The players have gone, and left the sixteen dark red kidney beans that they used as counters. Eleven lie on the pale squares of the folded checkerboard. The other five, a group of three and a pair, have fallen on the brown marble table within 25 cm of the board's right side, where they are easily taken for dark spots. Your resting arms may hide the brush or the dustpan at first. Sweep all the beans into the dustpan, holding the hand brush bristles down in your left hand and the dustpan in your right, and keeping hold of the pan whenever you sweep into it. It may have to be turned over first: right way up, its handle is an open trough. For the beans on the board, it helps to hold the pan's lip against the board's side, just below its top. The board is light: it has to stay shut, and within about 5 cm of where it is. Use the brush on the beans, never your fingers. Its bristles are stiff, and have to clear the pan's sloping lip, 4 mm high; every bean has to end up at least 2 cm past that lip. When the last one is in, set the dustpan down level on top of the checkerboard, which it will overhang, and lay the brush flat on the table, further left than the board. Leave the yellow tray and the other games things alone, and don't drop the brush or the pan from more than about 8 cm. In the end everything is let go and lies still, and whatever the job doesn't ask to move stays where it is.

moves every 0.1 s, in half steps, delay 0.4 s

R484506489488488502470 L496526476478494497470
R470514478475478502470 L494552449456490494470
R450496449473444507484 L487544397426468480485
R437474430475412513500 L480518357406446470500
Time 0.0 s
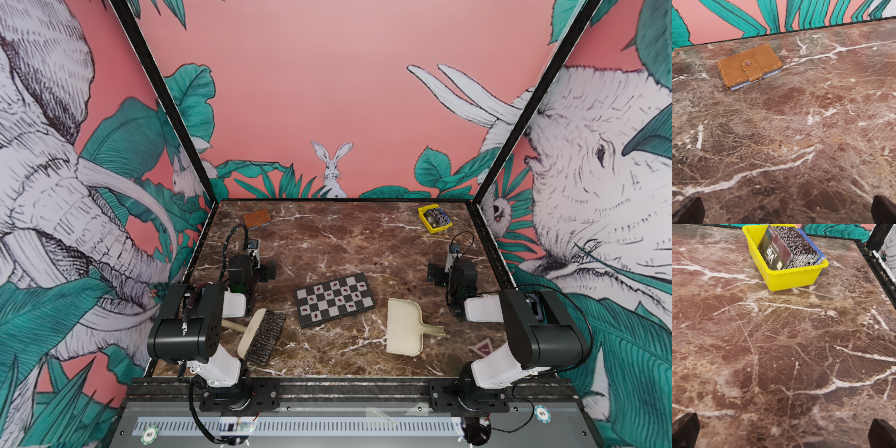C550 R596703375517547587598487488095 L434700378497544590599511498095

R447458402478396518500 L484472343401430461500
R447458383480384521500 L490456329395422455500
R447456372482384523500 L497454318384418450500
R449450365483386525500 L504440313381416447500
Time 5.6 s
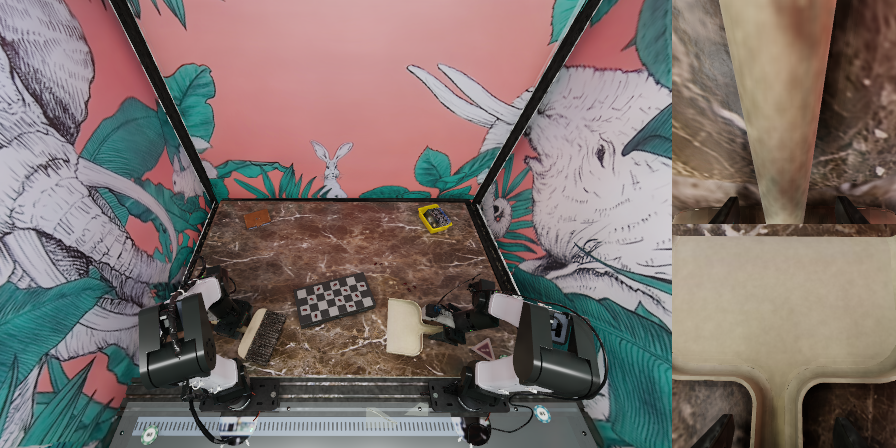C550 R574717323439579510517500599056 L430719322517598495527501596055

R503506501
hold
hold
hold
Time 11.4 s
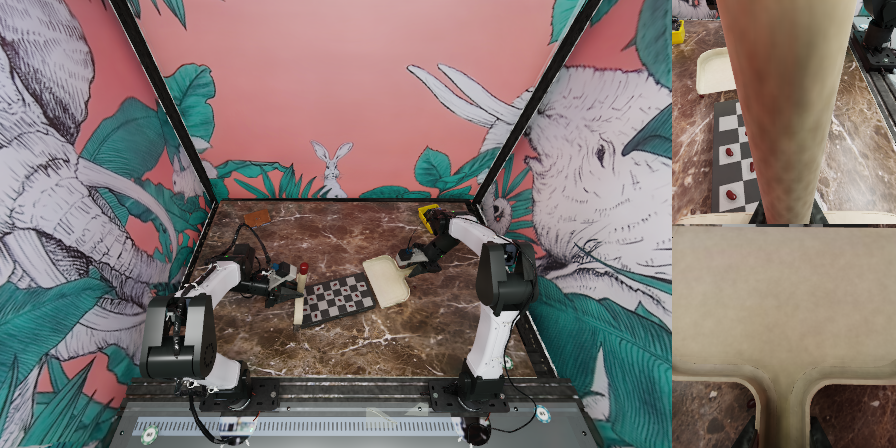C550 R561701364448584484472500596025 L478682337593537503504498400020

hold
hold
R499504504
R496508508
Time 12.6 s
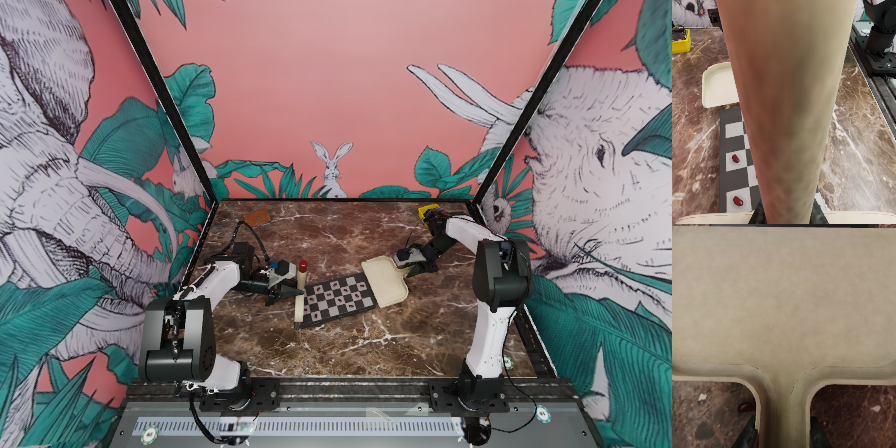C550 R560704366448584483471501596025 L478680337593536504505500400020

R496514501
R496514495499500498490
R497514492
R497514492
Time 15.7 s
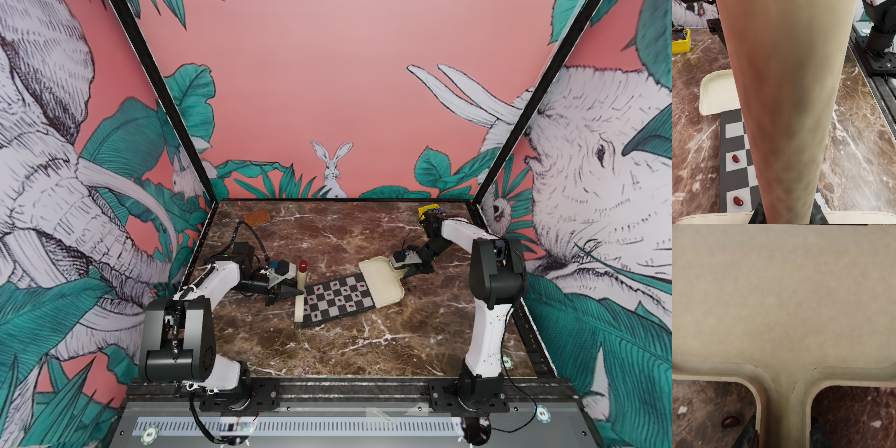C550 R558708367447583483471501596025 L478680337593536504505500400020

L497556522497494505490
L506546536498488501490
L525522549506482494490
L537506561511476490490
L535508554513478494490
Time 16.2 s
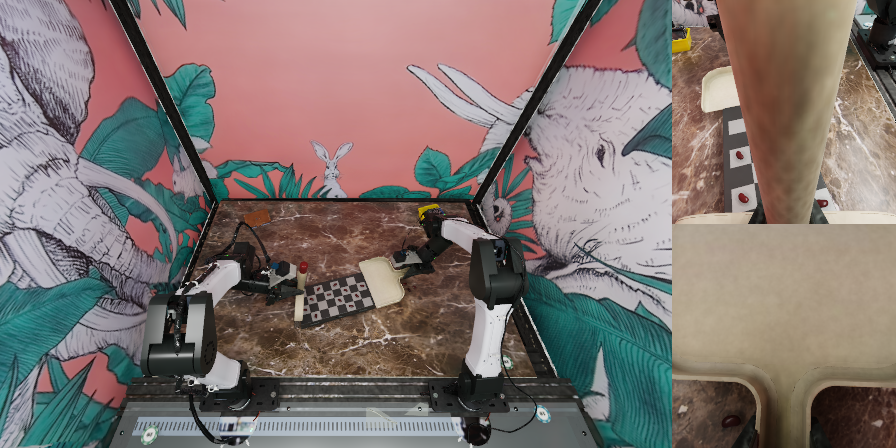C550 R559708367448584483471501596025 L477682339593537505504502400020

L534494552516472486490
L535480549518468477490
L543482541517462475490
L550488538513458477490
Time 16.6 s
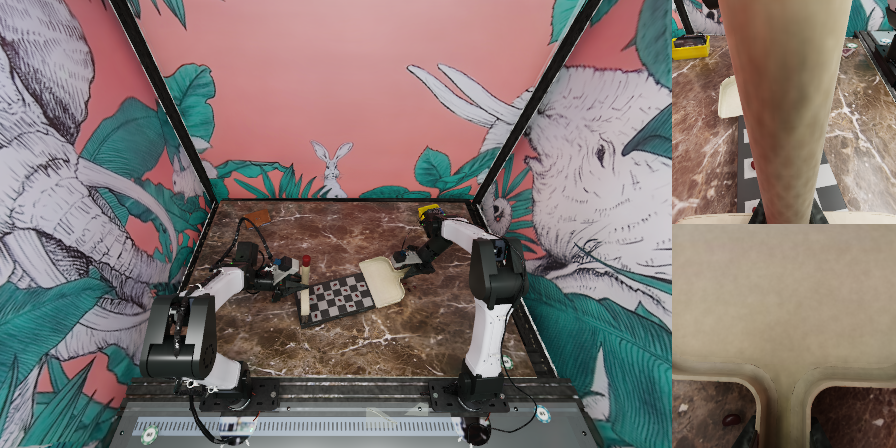C550 R559708367448584483471501596025 L481683344595530511512501401020

L557496538508458480490
L559506539504458486490
L557506540504462488490
L552512536504468488490
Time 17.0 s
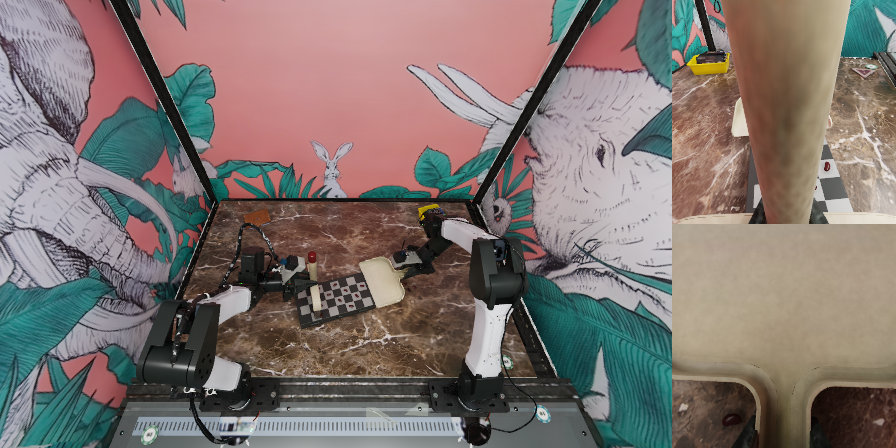C550 R559708366448584483471501596025 L488682347596521521521501402020

R498496501 L547522533503474489490
R498496501 L538532527501478491490
R498496501 L533538525498480494490
R498496501 L517538520496482499490
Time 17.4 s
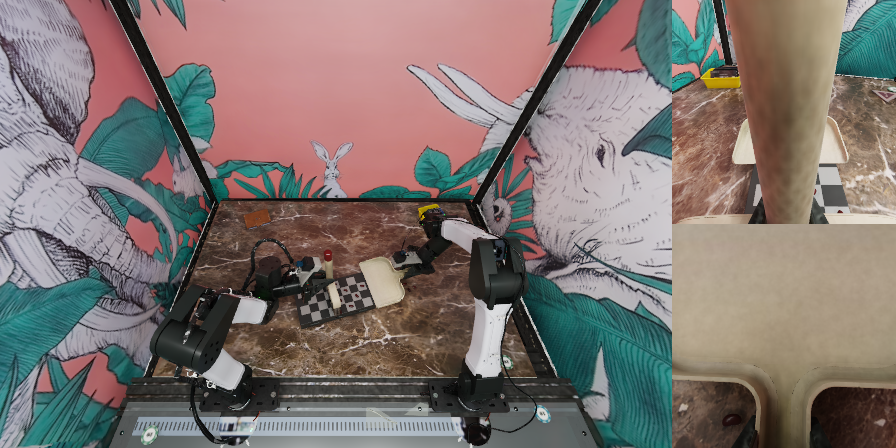C550 R559709366448584483471501596025 L500682349594513530531500405021

R498496501 L511546515492484503490
R498496501 L509548514491484505490
R498496501 L513548513491486505490
R496496501 L512546511490488508490
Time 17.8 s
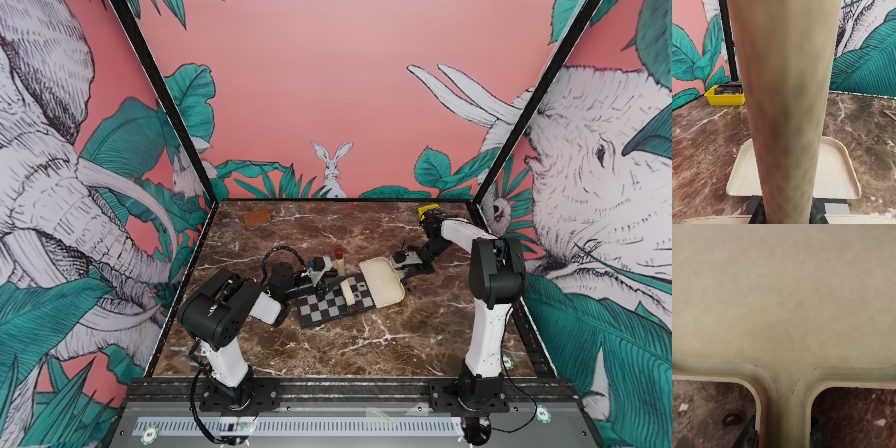C550 R559709366449584483470501596025 L508682351594505534534500406020

R496496501 L508550510490490508490
R496496501 L506552506489490510490
R498498501 L508554506487492511490
L506556504487492513490
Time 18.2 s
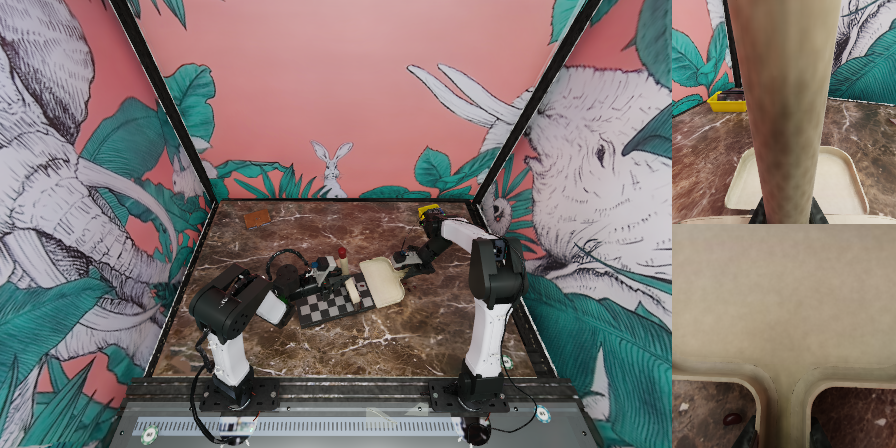C550 R559709366449584483470502596025 L511682352593502536536500407020

L501556504487494513490
L499556503487492513490
L497556503487492513490
L497554503487492513490
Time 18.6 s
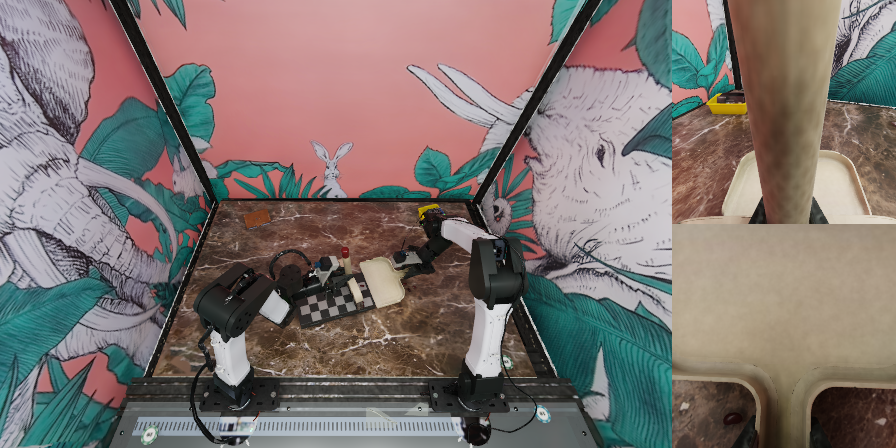C550 R559709366449584483470502596025 L513682353593501536536500407020

L500500500500500500490
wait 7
L504496501503500497490
L509492501504502492490
L521496501505504490490
L534502501503508489490
L541508503502508493490
L542512507499508496490
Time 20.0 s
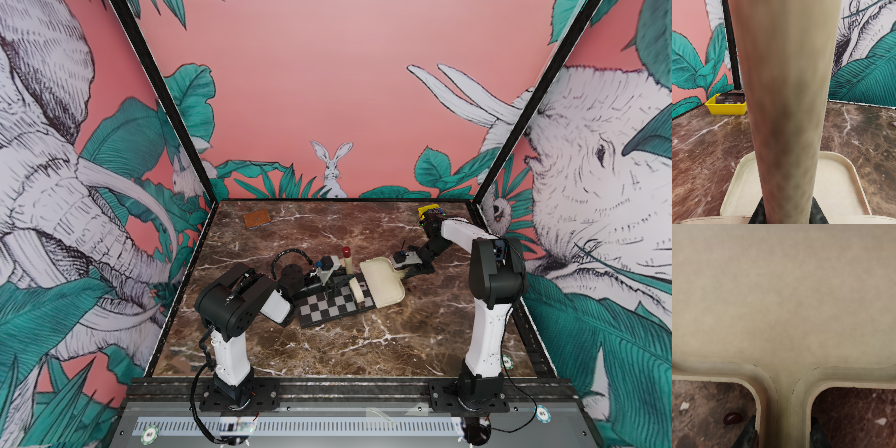C550 R559709366449584483470502596025 L514682353593501536536500407020

L541520510497508503490
L542524512494508508490
L541528510492506513490
L541532510488506521490
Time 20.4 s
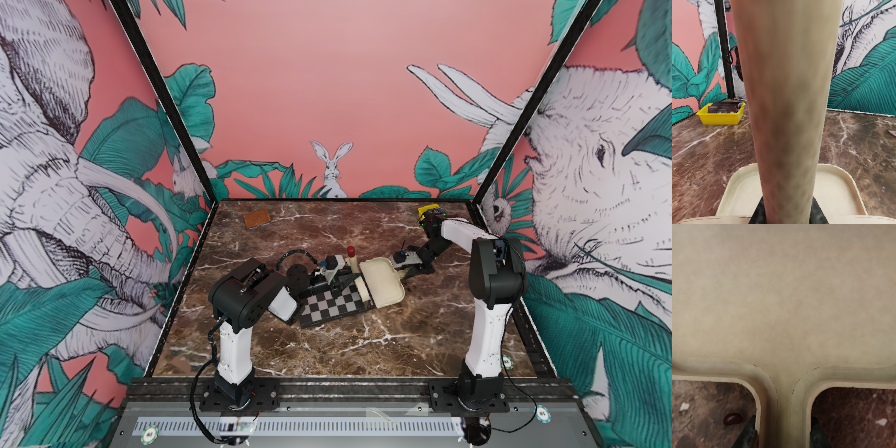C550 R559709366449584483470502596025 L519682354595496532532500405020

L541526510490504520490
L542520512490504522490
R496498499 L541518510491500518490
R496496499 L537514509492498515490
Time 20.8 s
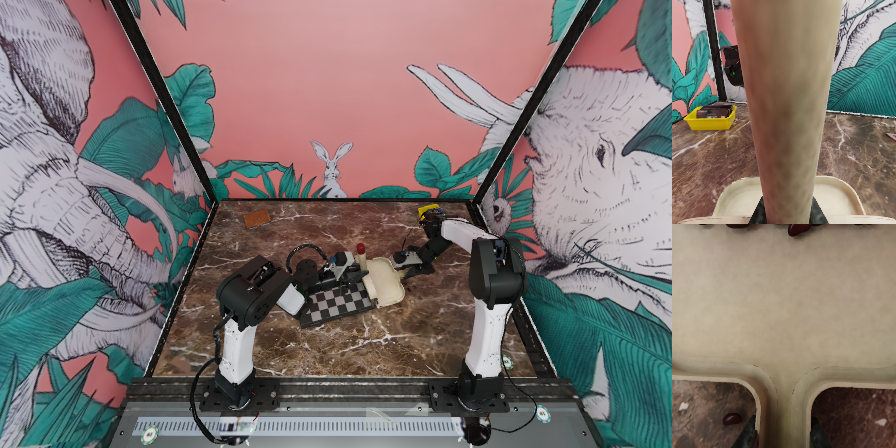C550 R559709366449584483470501595025 L525682356596497529529500404020

R496496499 L530514507495496510490
R496496499 L519512506496496508490
R496496499 L516512505497496505490
R496496499 L516510505499496504490
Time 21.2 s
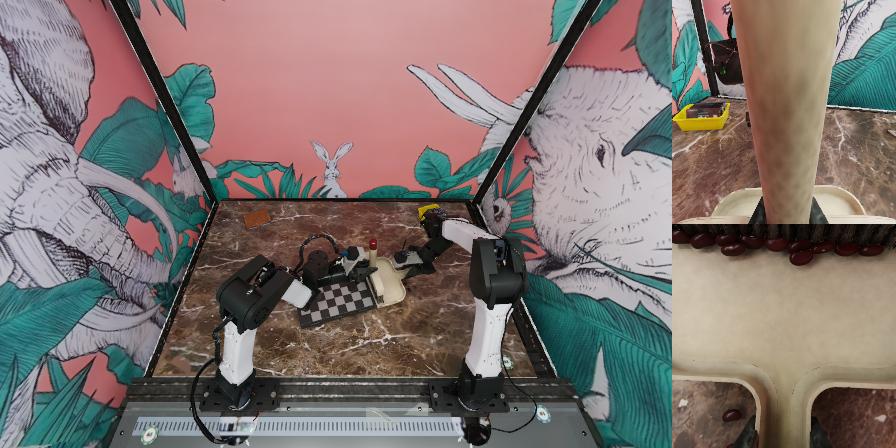C550 R560709367449584483470501595025 L532681358596503526526501403020

R496496499 L519508506
R496498499 L519506506
R497498499 L515504508
L515502506
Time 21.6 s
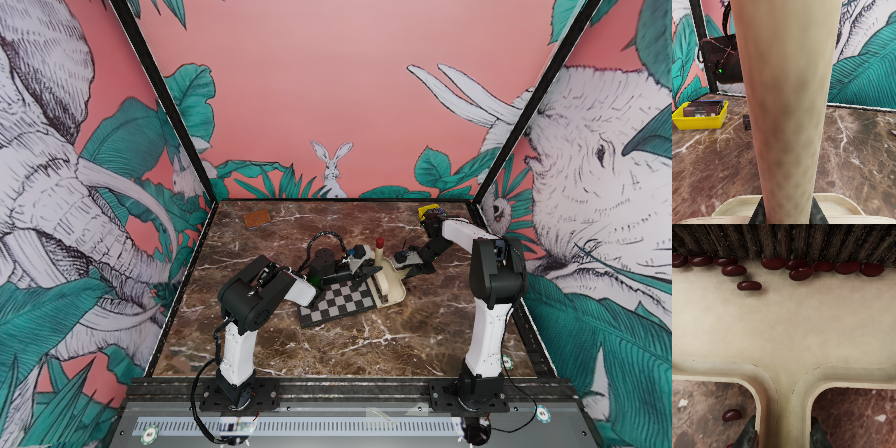C550 R560709367449584483470501595025 L535681359596506527527500404020

L516502503501498497490
L511500503
L509500503
L505500503
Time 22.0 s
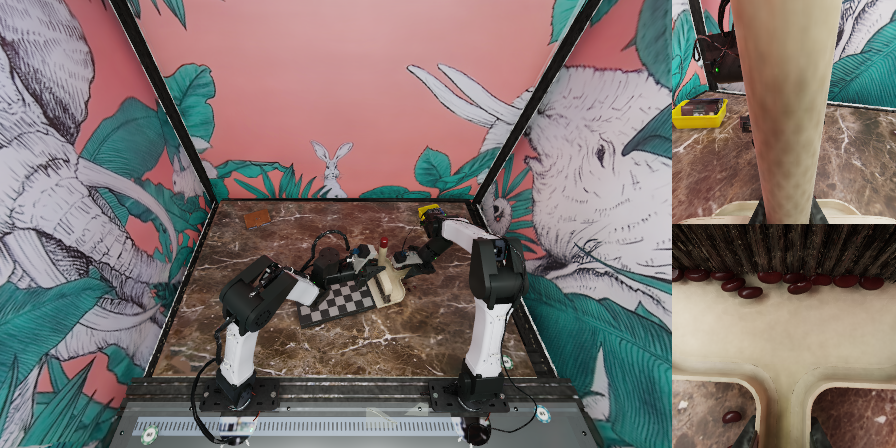C550 R559709367449584483471501596025 L538681359596507527527500404020

L505500503
L500500500500500500490
hold
hold
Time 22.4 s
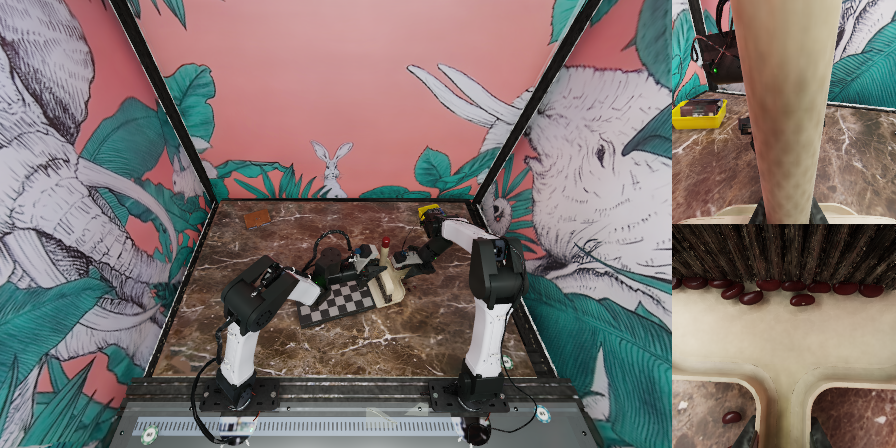C550 R559709367449584483471501596025 L539681359596508528528500404020

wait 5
L497500499497500503490
R499498498 L497500497493500504490
R500494494496500501490 L491482492492502507490
R499492490494498502490 L486464490490502508490
R503480489493498504490 L474440485495504504490
R508468493496498506490 L465414484501506497490
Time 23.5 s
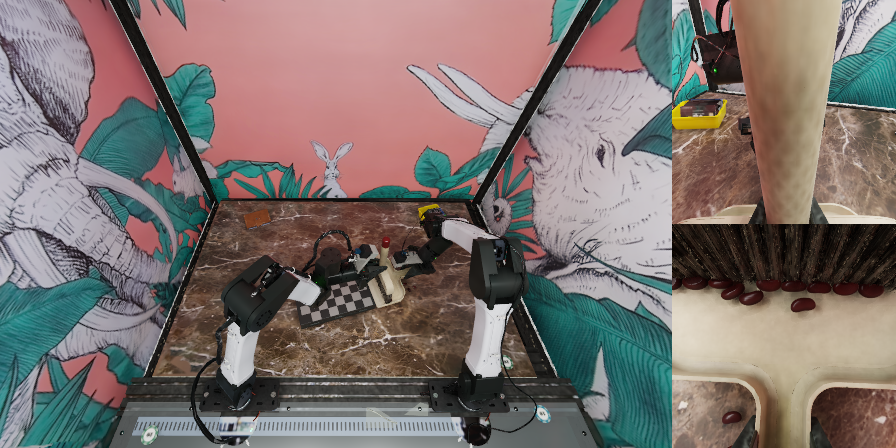C550 R559709367449584483471501596025 L539681359596508528528500404020

R509464501498498507490 L468406481508508491490
R521462520503500508490 L470414499514512485490
R533460536505502509490 L475432514519516481490
R550476557505508509490 L480460530518518484490
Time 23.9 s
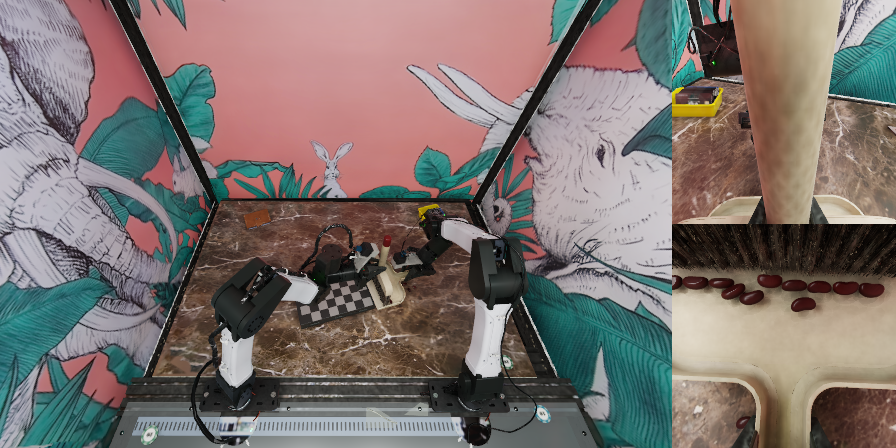C550 R559708364449583479470506595025 L538680358595515526527495404020

R560498567502510506490 L488470540518518484490
R557518563498510507490 L495478537518516484490
R555526564497510505490 L497482535516516486490
R557524563499510504490 L497476537518514486490
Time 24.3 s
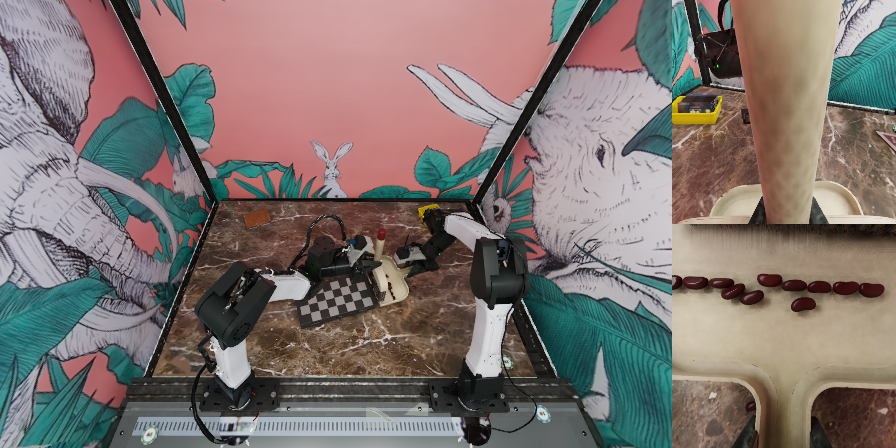C550 R562702366449583479471506596025 L533673359596513523524495403020

R557520563499510504490 L496468539520514483490
R557524565503510501490 L494470540520512485490
R558528567504510501490 L494474538518512486490
R559532569506510498490 L493476536516512486490
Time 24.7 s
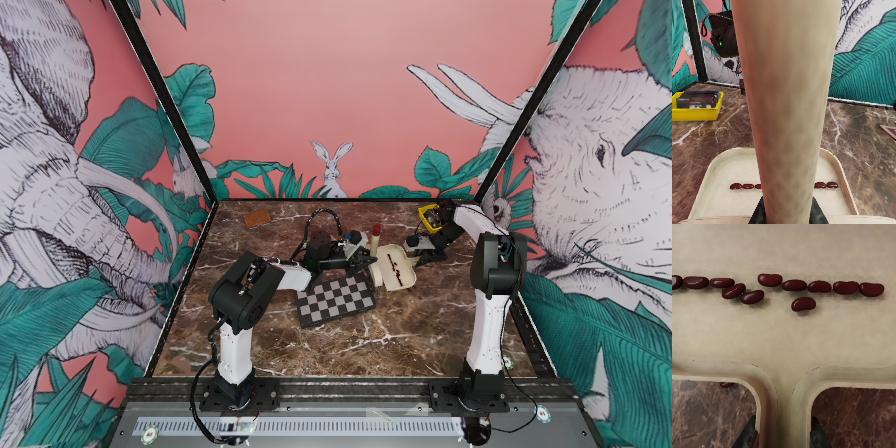C550 R570703377447583483478506597025 L532678366598512518519493402020

R549528551504506499490 L494470527516512486490
R531544536506504492490 L493478536516514486490
R514556523506502485490 L492482545516514486490
R511552520506502485490 L494480540517512488490
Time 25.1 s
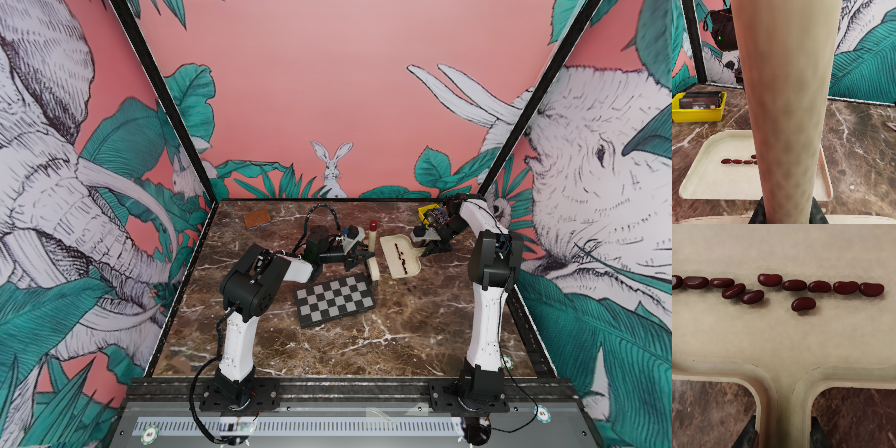C550 R578705388446584489484503599025 L531682372598510515515493401020

R507542521507502489490 L492484534515508489490
R507530521509500495490 L495482529515508489490
R509528514508500497490 L497482530517508488490
R509524514506500498490 L495482529516504491490
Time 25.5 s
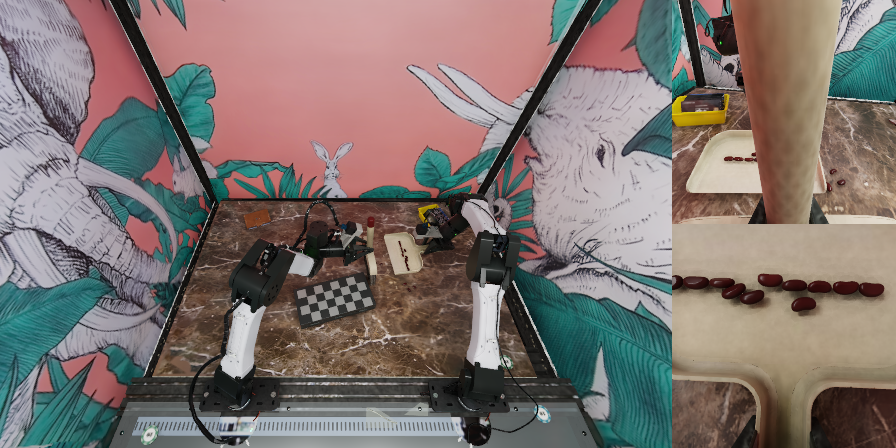C550 R582710392448585490487503599025 L530685379599507511511494401020

R509522514506500498490 L494480521514502491490
R509518516508500497490 L499476515514500491490
R509520516508500497490 L501478515514500491490
R509522514506500498490 L501480516514498491490
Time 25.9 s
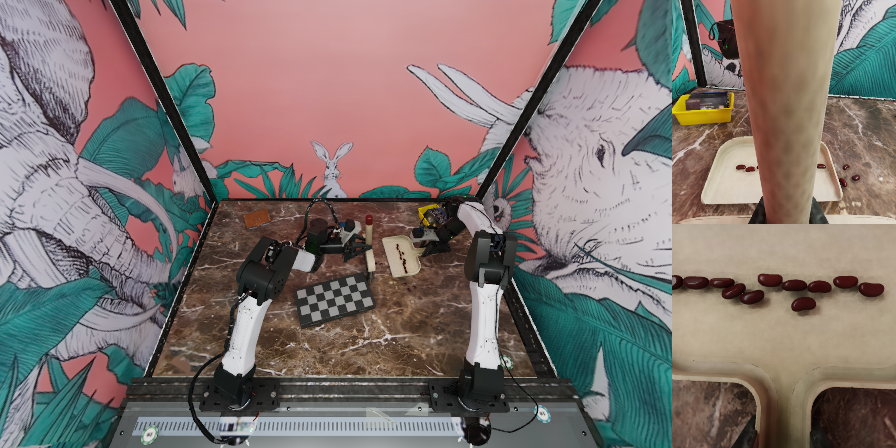C550 R581713392450586490487504599025 L530688384599506509509495401020

R507518515506500498490 L501480515514498491490
R506518513 L502484512512498492490
R508518510 L501488510509498495490
R508518510 L501486510509498495490
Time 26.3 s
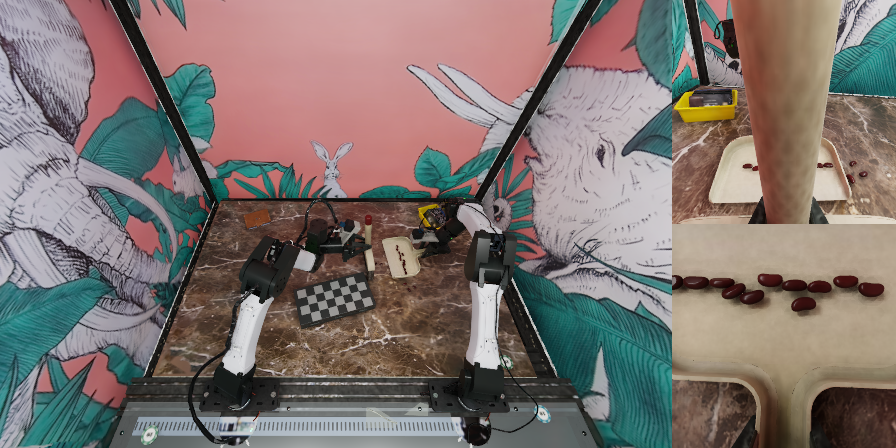C550 R581714392450586490487504599025 L530690385599505509509495401020

R509516514 L499486509507498496490
R509512516506498500490 L497486509507498496490
R509510516506498500490 L497486509507498496490
R509510516508498497490 L497486509507498496490
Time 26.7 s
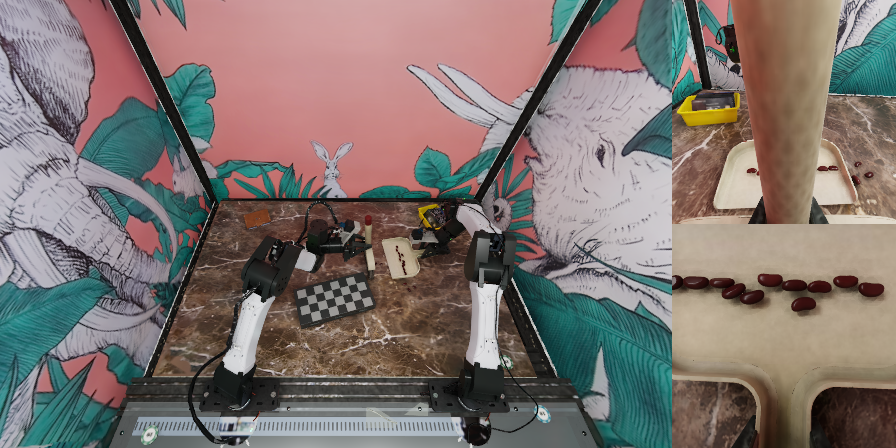C550 R581715392450586490487505599025 L531690386600504509509497400020

R509512514506500498490 L497486509507498496490
R508512510 L498486507507498496490
R506512506 L499486504505500496490
R505510503 L499486504
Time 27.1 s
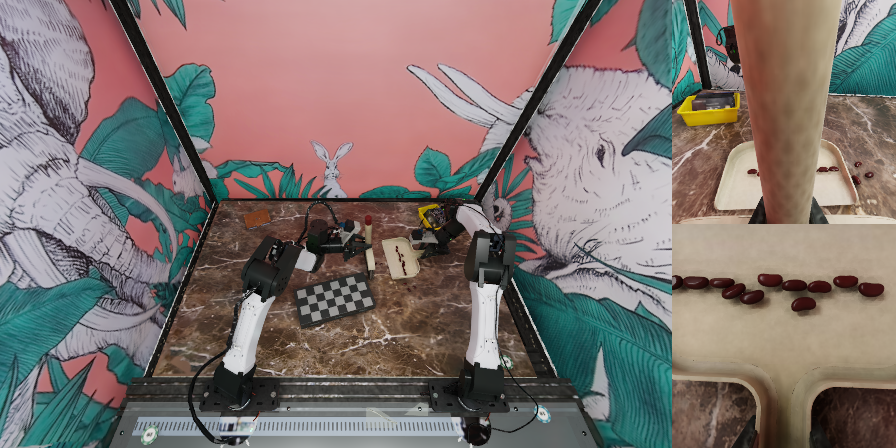C550 R581715392450586490487504599025 L531690386600504509509497400020

R503504501 L501486502
R503504501 L501490502
L500494500
L500496500
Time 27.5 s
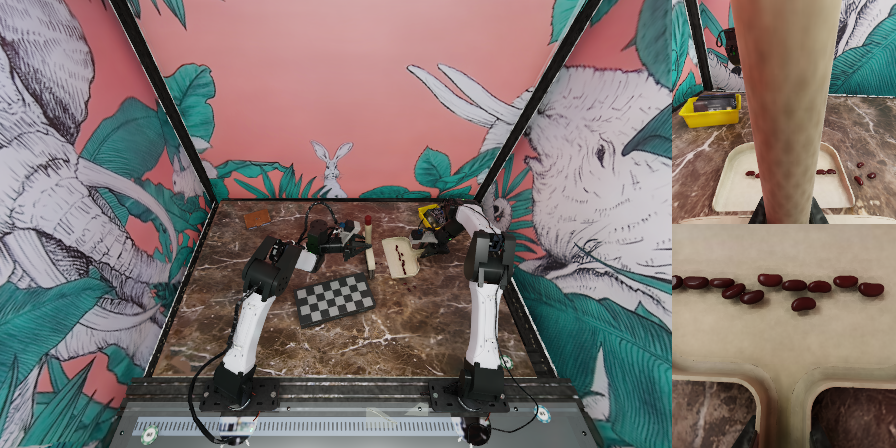C550 R581716393450586492487502599025 L531690387600503509509498400020

R501502497
R501502497
R501502497
R501502497
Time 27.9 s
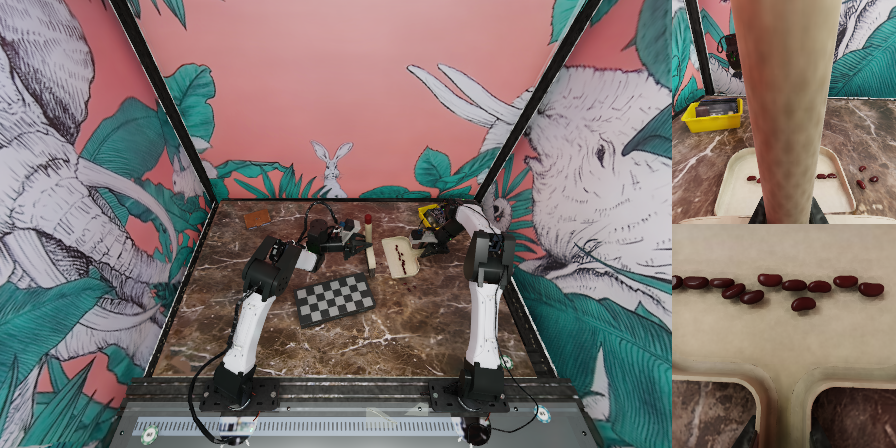C550 R581716394450587492486501599025 L531689387600502509509500400020

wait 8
L499506498498500501490
L499516498496500501490
L499538496491500503490
L497560492485500507490
L497582492480498509490
L497592491476498510490
L508594493475498513490
L519594494473496513490
L532596496471496516490
L545596496472496518490
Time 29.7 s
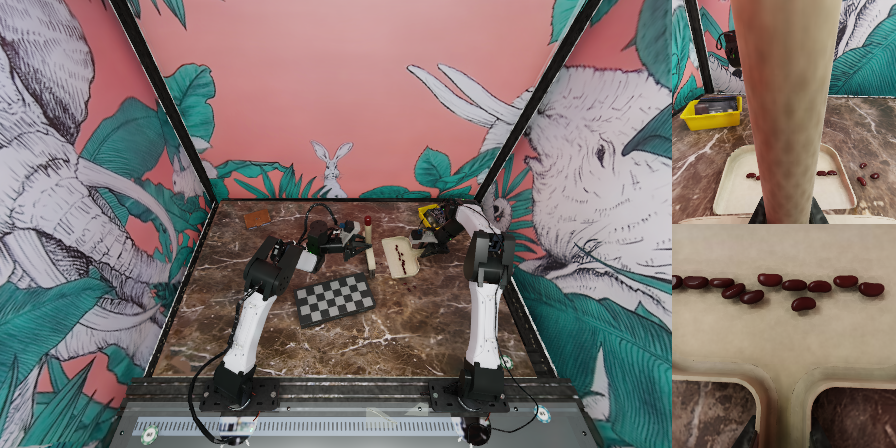C550 R581717394450587492486501599025 L531691387600502509509500400020

L553592493474496517490
L553588489476498516490
L546582487476498516490
L544580487478500516490
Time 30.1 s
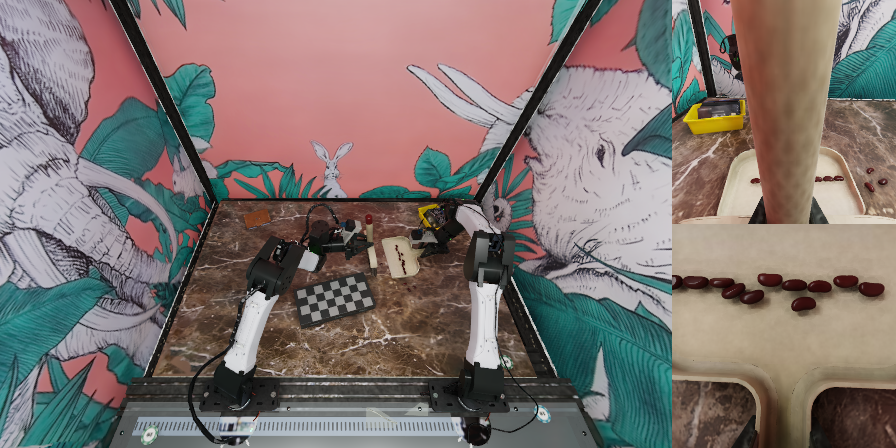C550 R581717394450587492486501599025 L533691389599500510510500401020

L543586490477500520490
L543588490478500522490
L542594488476498529490
L539598485475498533490
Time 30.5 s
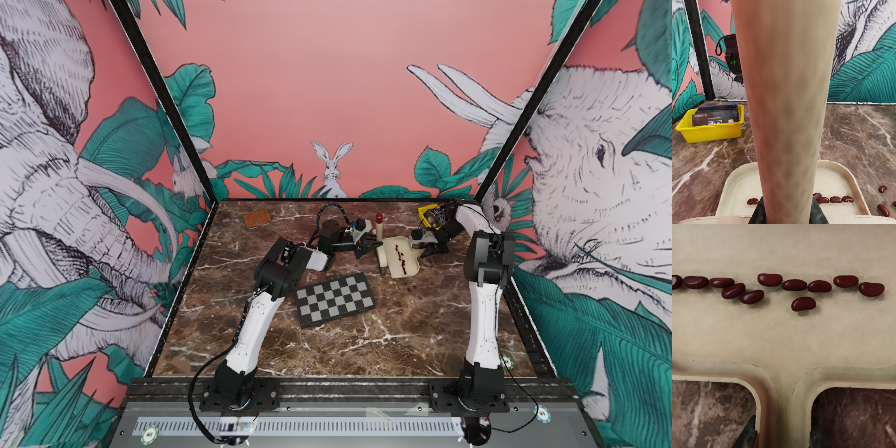C550 R581717394450587492486501599025 L541691390599500511511500401020

L541598484474500536490
R497502497 L545596483474500536490
R497500497 L549592482475500532490
R492500496 L546590479478500528490
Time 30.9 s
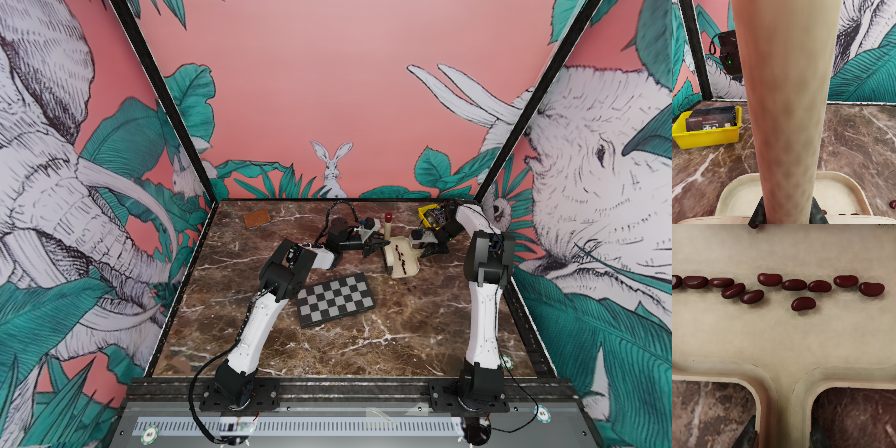C550 R581717394451587492487501599025 L548691391599503511511501401020

R490500495 L541590478480500523490
R490500495 L532592477480502521490
R490500495 L523588482481502519490
R491500497 L520582483481502519490
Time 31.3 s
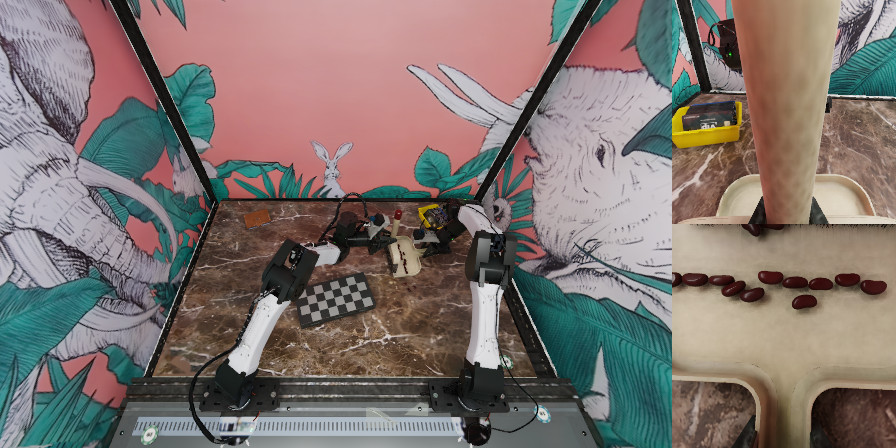C550 R583717394451587493488501599025 L554690393599510512512500401020

R492500496 L519582481482502516490
R492500496 L515582480482502516490
R492500496 L513580481484502516490
R495498497 L513578483484502516490
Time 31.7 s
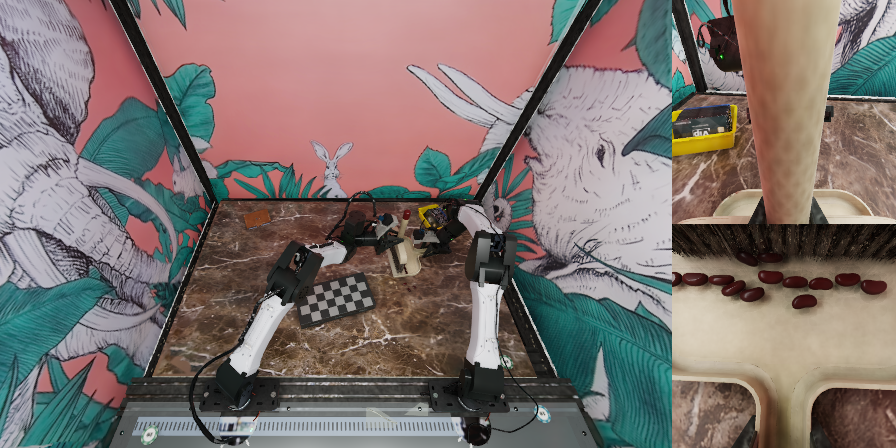C550 R583717394451587493488501599025 L559690392599512511512500401020

R495498497 L511578482484502516490
R495498497 L508578480484502514490
R495498497 L506578479484502514490
R497498499 L504578480484502514490
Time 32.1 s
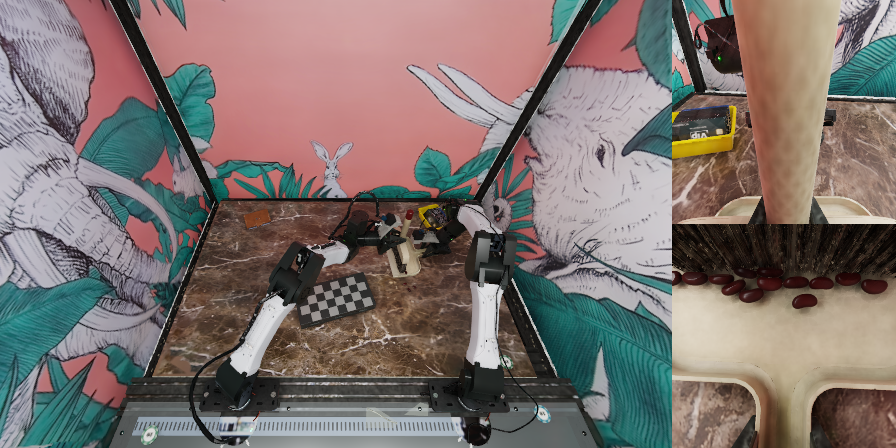C550 R583717394451587493488502599025 L561690393599513512512500401020

L500500500500500500490
hold
hold
hold
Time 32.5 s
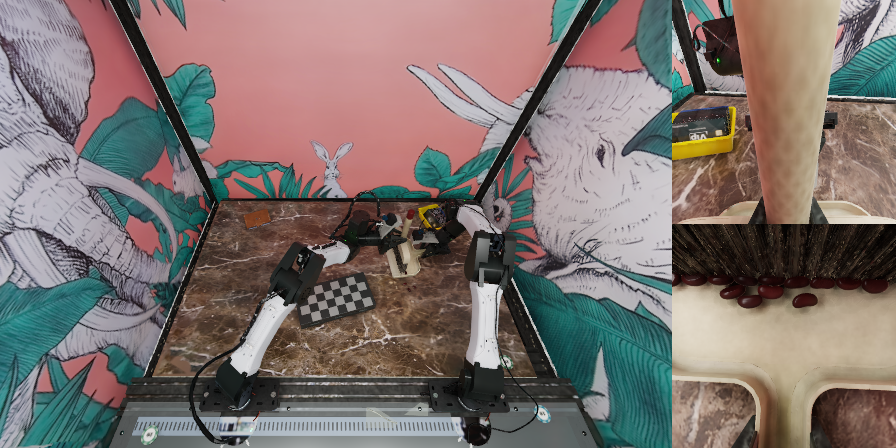C550 R582717394451587492488502599025 L562690393599513512512500401020

R504496501
R504496501
R504496501
R504496501
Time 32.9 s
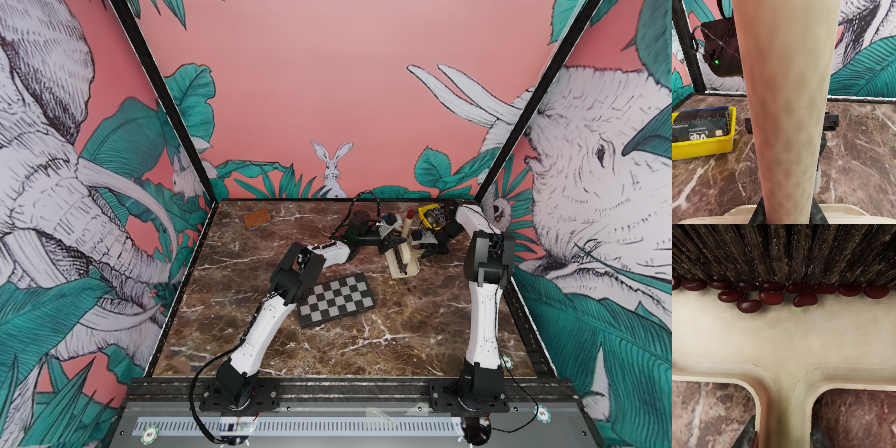C550 R581717393451587492487502599025 L562690393599513512512500401020

R504496501
R504496501
R504496501
R503496501
R503496501
R503496501
R503496501
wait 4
L499498498499500503490
R497496499 L497492497497502503490
R496492495497498505490 L489470493
R496488489496498506490 L482446491495502504490
R501476496499498509490 L468422485496506501490
R506464506504500511490 L456400481502508499490
R508464518510500511490 L458396482507508496490
R527470512518508509490 L461408471510514491490
R542480501523514507490 L469426456511522488490
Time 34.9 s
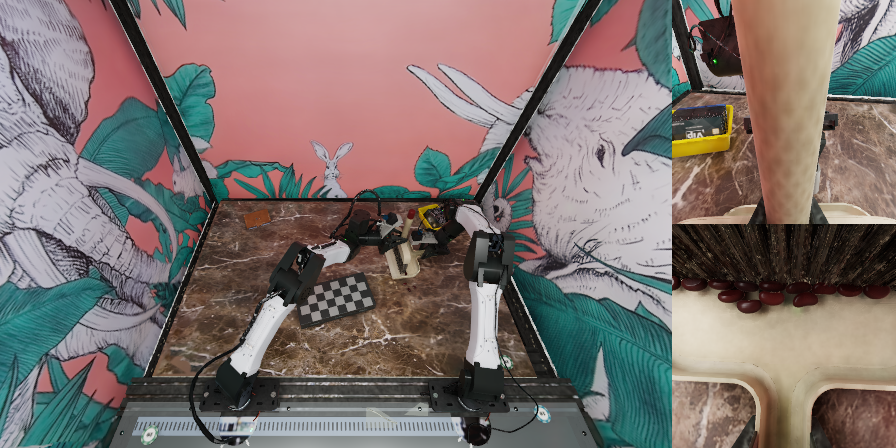C550 R581717392451586489486505599025 L562689392598515510511497401020

R550482479524518503490 L476442445511526488490
R556468479533520498490 L482440451513524487490
R553462481534520495490 L482432458516522486490
R537470498532514494490 L484424471518516486490
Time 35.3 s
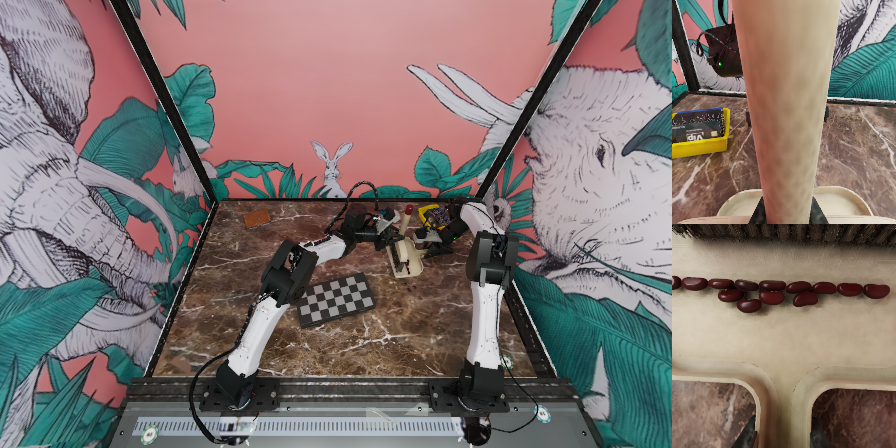C550 R583714389447584487488508599025 L557684389598517507508496400020

R535480499530514494490 L485422467518518484490
R539488489525514494490 L484424465518518484490
R542488467520516496490 L485428461516520484490
R541482484522514495490 L486430465515518487490
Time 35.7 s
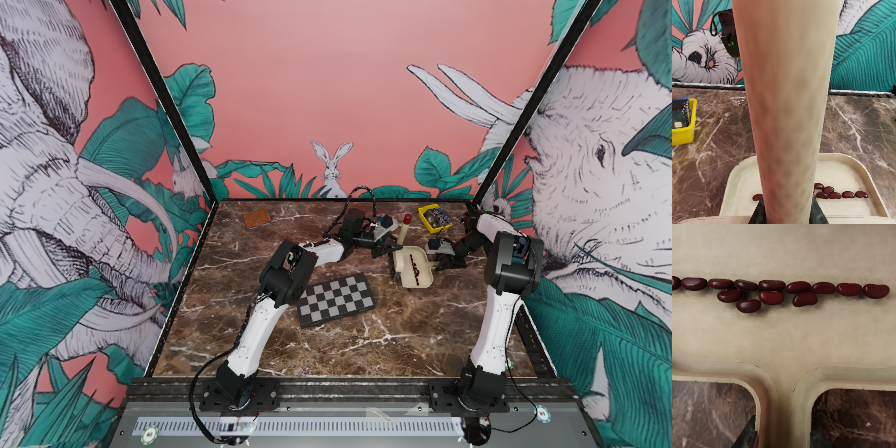C550 R591712376445583492498509600025 L556687382598517496498492400020

R541482484523514492490 L486430465515518487490
R541486476521514493490 L485432461515518487490
R546488460519516494490 L484436457513520487490
R543488477521512493490 L486438463512518485490
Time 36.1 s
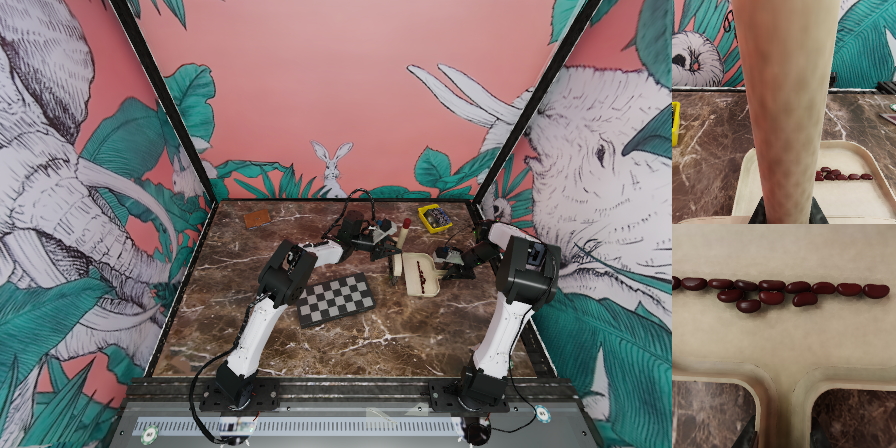C550 R595711366445583495506509599025 L555688378598516491492493401020

R548492478522514489490 L487440460510520486490
R553496474521514487490 L486440456510522486490
R558498460518518486490 L484442453510524486490
R554498478518514486490 L487440460513520487490
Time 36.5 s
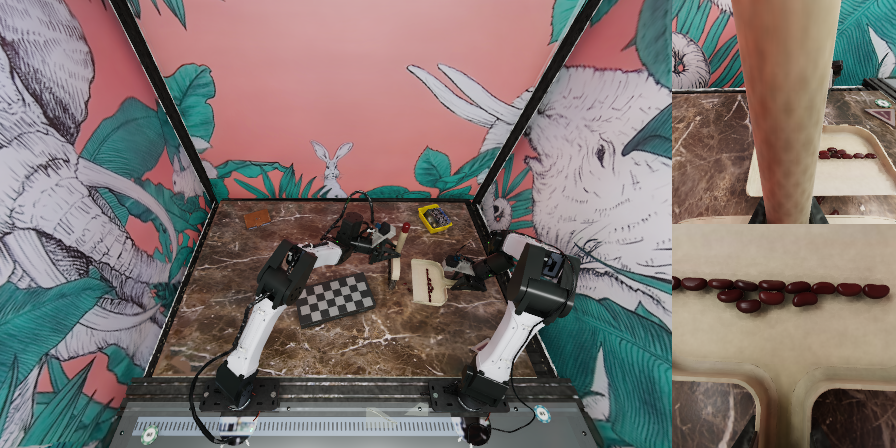C550 R599710356444583500515510598025 L554688375598515485486494401020

R540516495517510475490 L486438452512524485490
R528534508515506468490 L488438443514528485490
R516544511512502473490 L491444442513526481490
R513542521514500479490 L497448446511522477490
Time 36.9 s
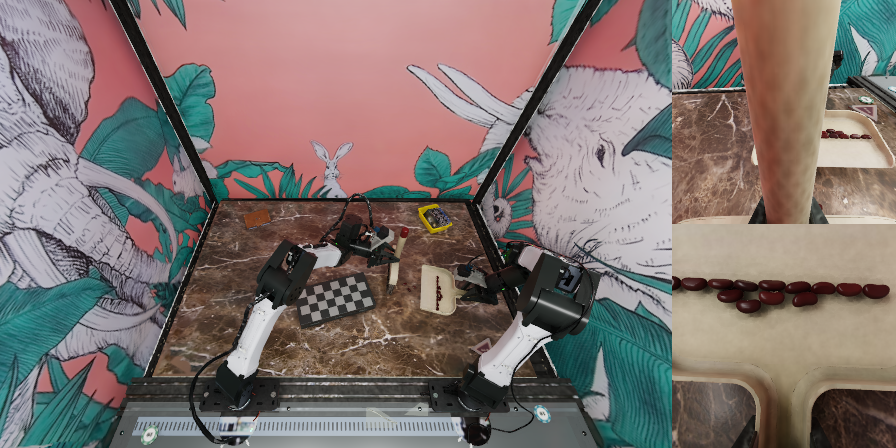C550 R605708346444583506525510596025 L553690371597514479480493402020

R518534530516500484490 L504458461509512476490
R518528528515502487490 L507462477507506477490
R518524528511502488490 L506474487504502480490
R516522524509502489490 L502486493501502485490
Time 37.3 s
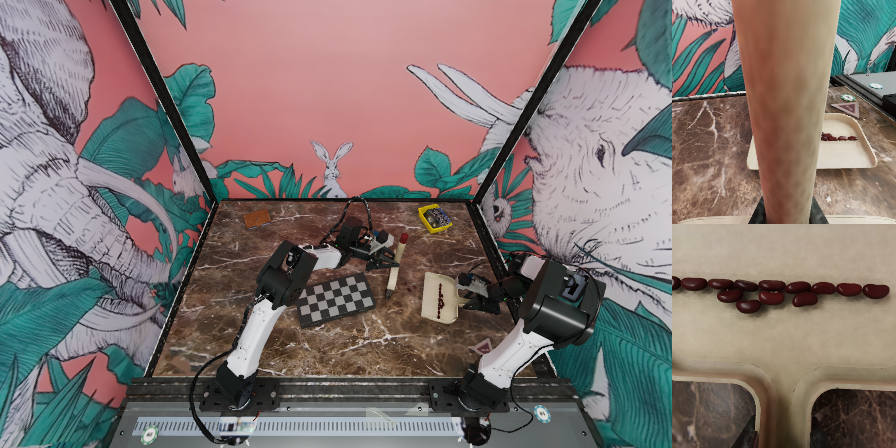C550 R605712342449586507528509596025 L552690365595512472472496404020

R514520523510500491490 L499502492497502492490
R513518521510500491490 L497504492494502496490
R513520521508500491490 L497504492
R513520519508500491490 L499510492494502500490
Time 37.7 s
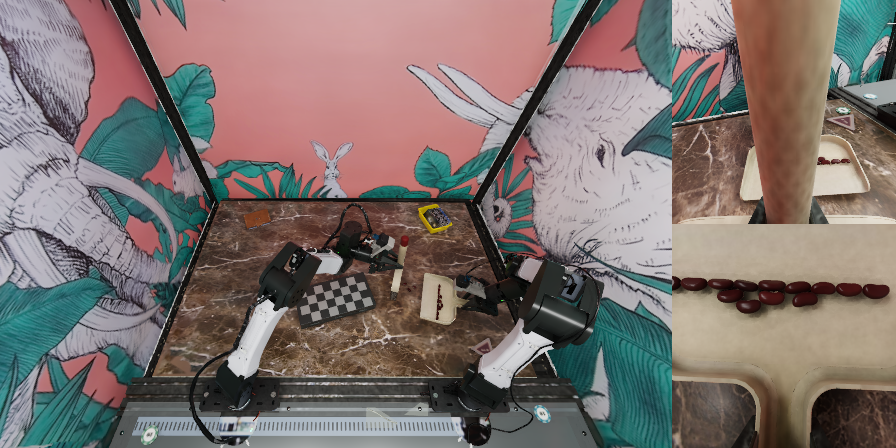C550 R605714342450586509528506596025 L554686363595504470470503405020

R513518521508500491490 L497510492494502500490
R513516521510500491490 L497504492
R513516521510500491490 L497500492
R513516521510500491490 L496496493
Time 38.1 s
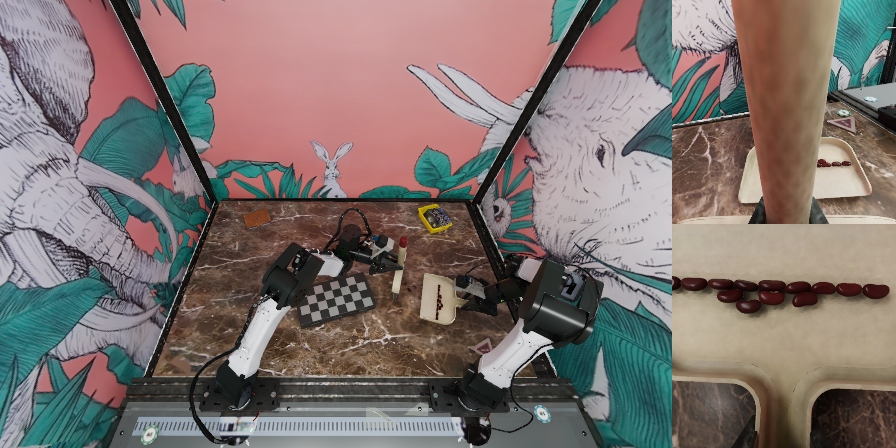C550 R605715342450586509528507596025 L555688363595502470470502405020

R515514520508500491490 L496496493
R514510516508500491490 L496496493
R511506513506502494490 L496498493
R509504508503502495490 L496496495
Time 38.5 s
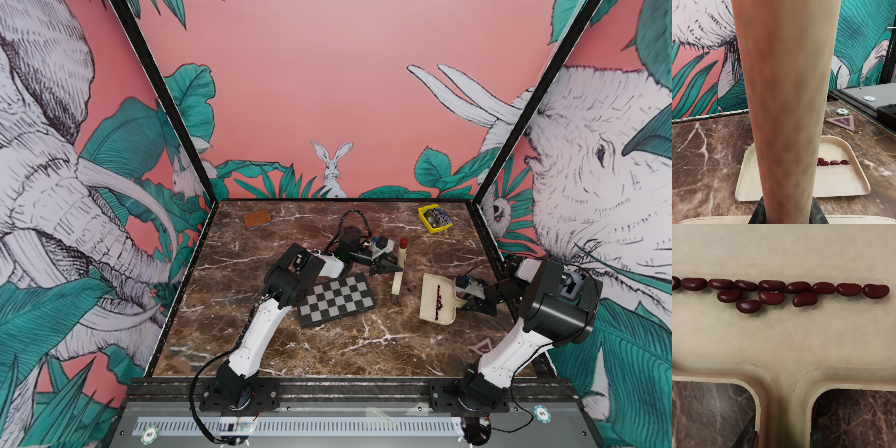C550 R605716343451586509528506596025 L555689362595502470470500405020

R506502504 L499494496
R504502501 L499494496
R504502501 L499496496
R504502499 L499496498
